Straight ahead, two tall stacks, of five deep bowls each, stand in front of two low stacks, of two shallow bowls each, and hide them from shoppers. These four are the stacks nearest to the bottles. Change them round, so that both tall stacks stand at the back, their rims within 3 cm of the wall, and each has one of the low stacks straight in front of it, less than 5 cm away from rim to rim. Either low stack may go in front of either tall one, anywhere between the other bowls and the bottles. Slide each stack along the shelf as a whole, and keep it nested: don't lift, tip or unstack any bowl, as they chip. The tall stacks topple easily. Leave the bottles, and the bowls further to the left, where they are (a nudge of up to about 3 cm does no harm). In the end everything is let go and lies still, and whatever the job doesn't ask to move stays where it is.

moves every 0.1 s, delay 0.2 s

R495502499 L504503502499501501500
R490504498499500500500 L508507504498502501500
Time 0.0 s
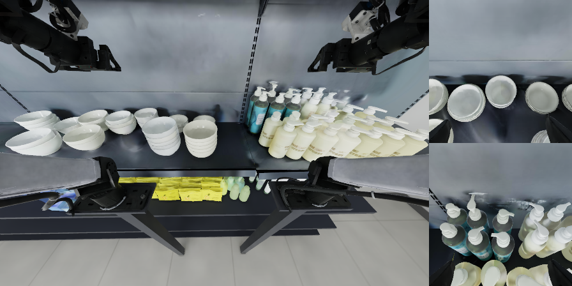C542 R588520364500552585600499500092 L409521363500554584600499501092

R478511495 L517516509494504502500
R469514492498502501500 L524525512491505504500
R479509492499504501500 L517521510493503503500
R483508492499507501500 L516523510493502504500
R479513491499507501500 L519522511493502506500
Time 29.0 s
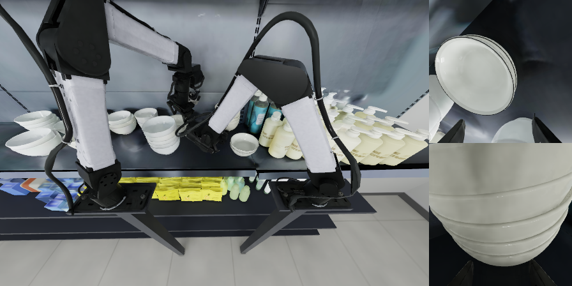C542 R509590379538521590591510459053 L458576379475595517578530445062

R480513477493483490500 L499527501498500502492
R477513473493481491500 L498526498496500503492
R476513471493480491500 L498522497496501504493
R472513466493477491500 L499517498497501503492
R469514463493475492500 L499514498497501503492
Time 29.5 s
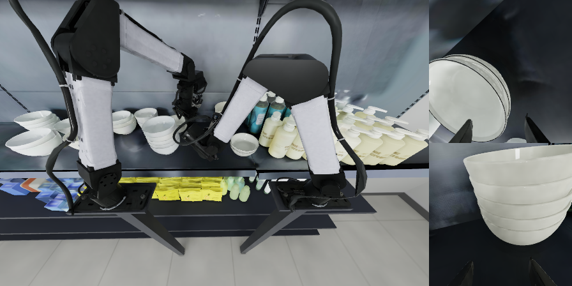C542 R502587371524518595596508475053 L460582382477595520579530447048

R476515472492480491500 L499513497497501503492
R475516471492480491500 L499512498497501503492
R471515468493479494500 L499512498497501503492
R471515467494479496500 L499512498497501503492
R469515465494478495500 L499510498497500503492
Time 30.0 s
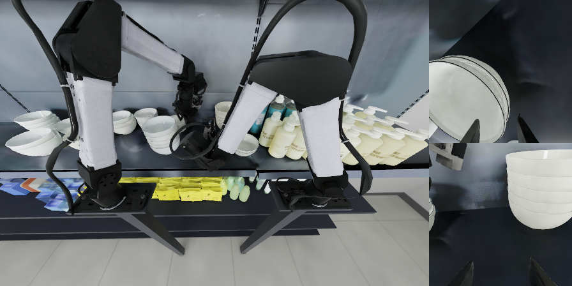C542 R494586360505518598600503494053 L460583382477595520579530447033

R469515464495478494500 L499505499499500502492
R469514465495479495500 L500501500500500501492
R467515464495478494500 L500499500500500501492
R466516463495478494500 L500499500500500500492
R467516465495479495500 L500499500500500500493
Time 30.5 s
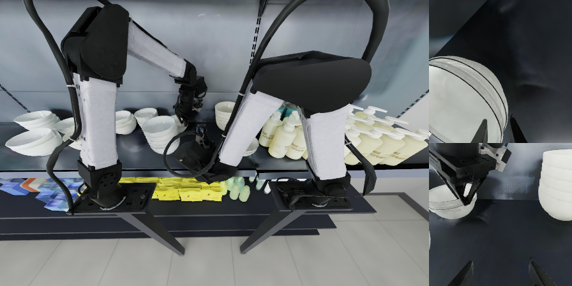C542 R484585348486519597599503513053 L460586381475595518579531447018

R463516465496479495500 L500499500500500500494
R459516466496479496500 L501499500500500500495
R459517468496479495500 L501499500500500500495
R456520471497480494500 L502499499500501500500
R453523474497481493500 L503499498500503500500
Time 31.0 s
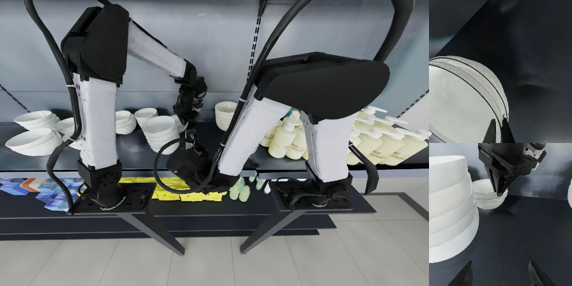C542 R473583337470519593595503530053 L460586381474595518579531447003

R458524479497483494500 L505498494500506500500
R465523482497485494500 L508498490500509500506
R476525486497487494500 L512497485500514499500
R481524487497489494500 L516497480499518498500
R485525488497490494500 L520497478498520497500
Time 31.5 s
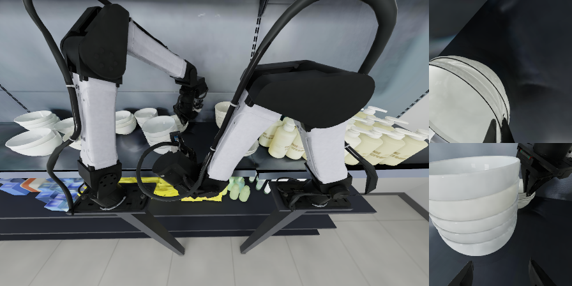C542 R462583333460519590592503540053 L459586381473594520576534444003

R486524488497490495500 L523497478497522497500
R487525488497490495500 L524496479497523496500
R487525488497490495500 L525497480496524496500
R489520489497492496500 L524497481496524495500
R491511492498494498500 L524497482496524495500
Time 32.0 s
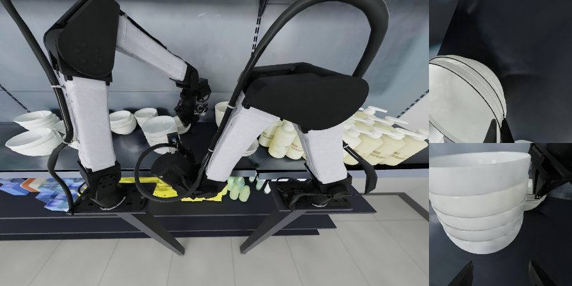C542 R460585332458521588590501543053 L463585376474593526561537430002

R493504495498496500500 L524497482496525495500
R497503498 L525497483496525495500
R499502500 L526497484495526495500
L526497485495526494500
L527498486495526494500
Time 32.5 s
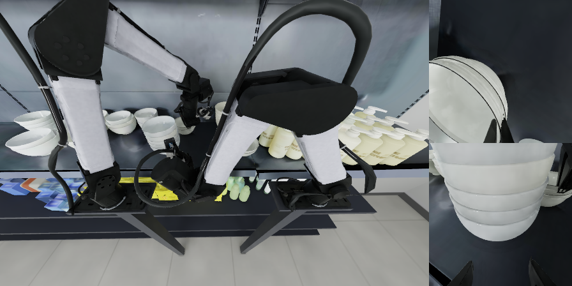C542 R458589329453524585587500549053 L467585374480593531542537417002

L528498486495526494500
L529498487495525494500
L528498487495523494500
L526498487496521494500
L525498487496519494500
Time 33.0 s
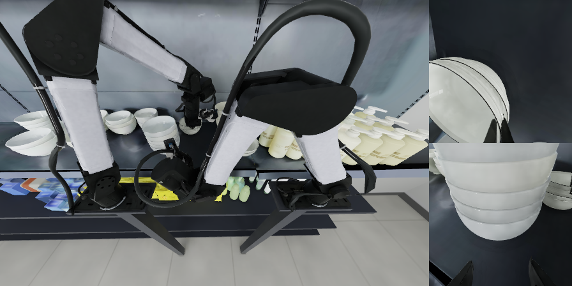C542 R458589329453524585587500549053 L472585373487593534521536409002

L525499487495518494500
L522499487495515494500
L522499488495513494500
L523500488495513494500
L522500488496511493500
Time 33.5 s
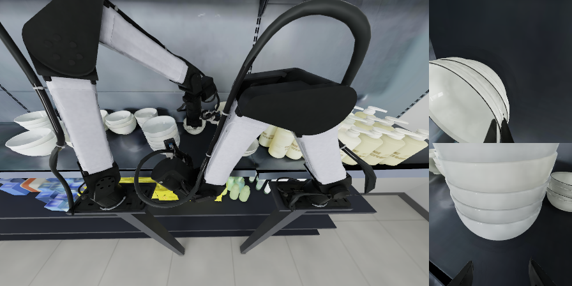C542 R458589329453524585587500549053 L475585373490593535508536407002

L522500488496510493500
L520500488495509493500
L517500488495507494500
L517500489495507494500
L517500489496507494500
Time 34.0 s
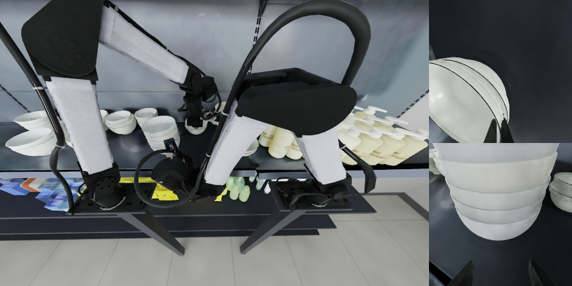C542 R458589329453524585587500549053 L477585373492593535504536407002

L516500489496506494500
L514500490496505494500
L508500493497503495500
L504499496498501497500
L501499498
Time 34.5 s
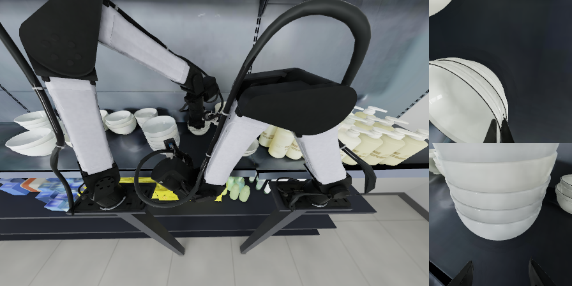C542 R458589329453524585587500549053 L480585371497594533500533406002

hold
hold
hold
hold
hold
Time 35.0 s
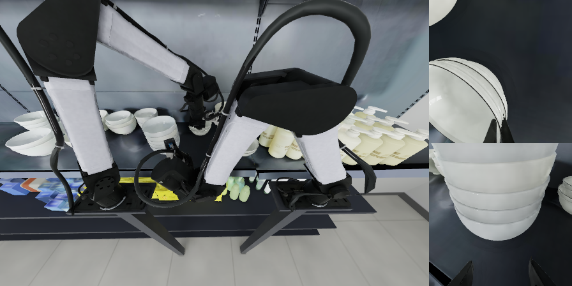C542 R458589329453524585587500549053 L481585370500595532499532405003

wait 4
R498501502
R497502505
R492505509
R488506514500499499500
R486507519
R484507520500497499500
R485506517500496499500
R486505515500496498500
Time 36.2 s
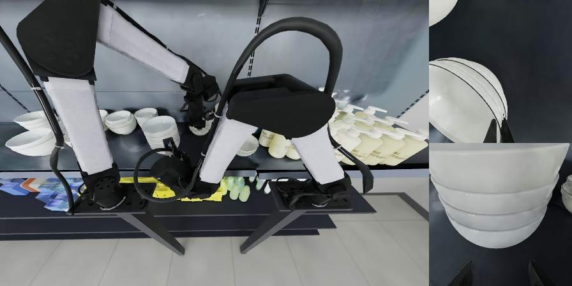C542 R455591334455524586588500547053 L481585370500595532500532405003

R487502515500498499500
R487500516499500499500
R489499519499503499500
R491498524500506500500
R492497529500508502500
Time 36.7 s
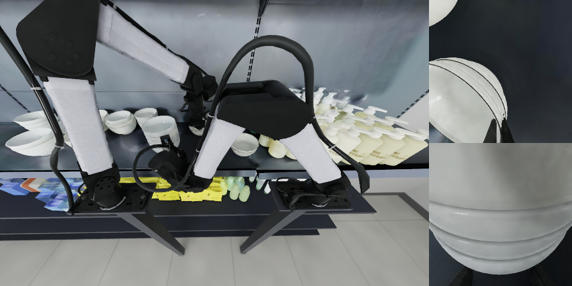C542 R451594340456526586589497546053 L481585370500595532500532405003

R493496533500510503500
R496496536500512502500
R498496538501513502500
R501495540501514503500
R503495541501515502500
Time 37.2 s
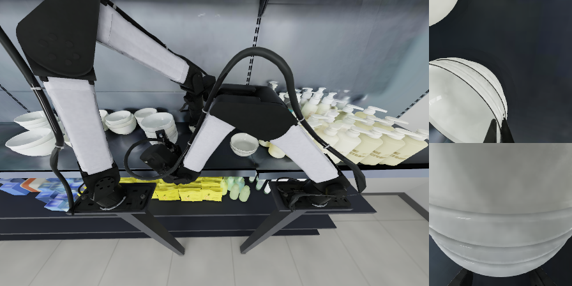C542 R446594348463527589592497540053 L481585370500595532500532405003

R504495542501515502500
R505495542502516503500
R506495542502516503500
R508494542502516503500
R509495532502512503500
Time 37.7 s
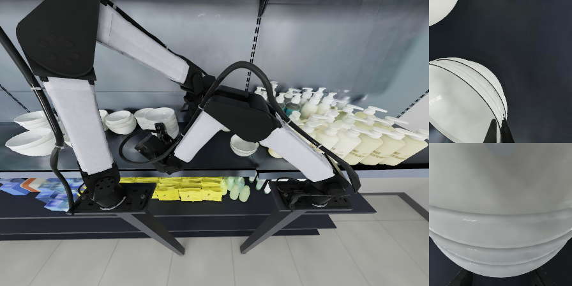C542 R443594361476527593597497525053 L481585370500595532500532405003

R509495530502511503500
R509495529502511502500
R508494529502511502500
R509494525503510502500
R510494524503509502500
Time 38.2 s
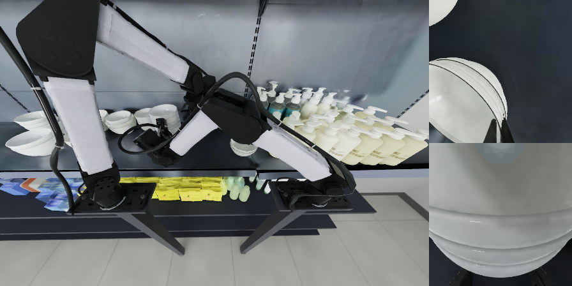C542 R443594368484527595599497517053 L481585370500595532500532405003

R510494523502509502500
R509495523502508502500
R509494523502508502500
R510495522502508502500
R510495521502508502500
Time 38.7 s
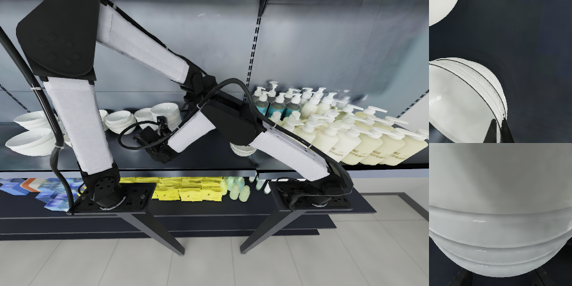C542 R443594372489527596599498512053 L481585370500595532500532405003

R509495521502508502500
R509494518502507502500
R510494516503506502500
R510494515502505501500
R510495514502505501500
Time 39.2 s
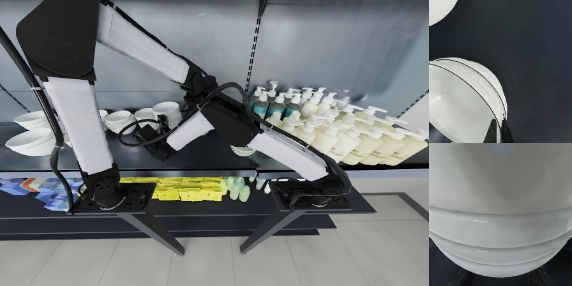C542 R443594375492527596600498509053 L481585370500595532500532405003

R510495514502505501500
R510494514502505501500
R509495513502505501500
R507495510502504501500
R504495505502503501500
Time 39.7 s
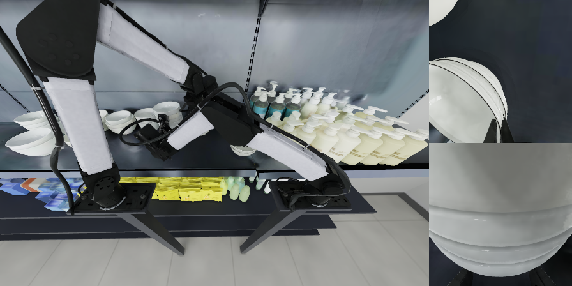C542 R444594376494527596600498507053 L481585370500595532500532405003

R500496500
R497497497
R496498496
R496498496
R496499496
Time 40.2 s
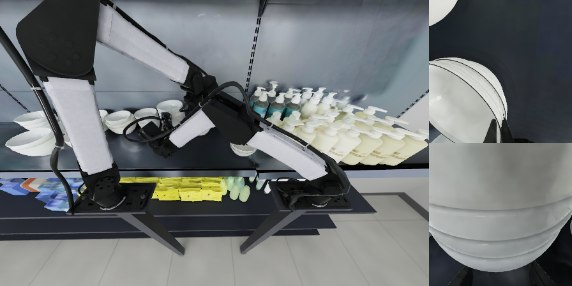C542 R447593379498525597600498503053 L481585370500595532500532405003

R496499496
R497500496
R497501497
R497501497
R498501497
R498501498
R499502499
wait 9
R500501496
R500500492
R501498481499498500500
R502497470498496499500
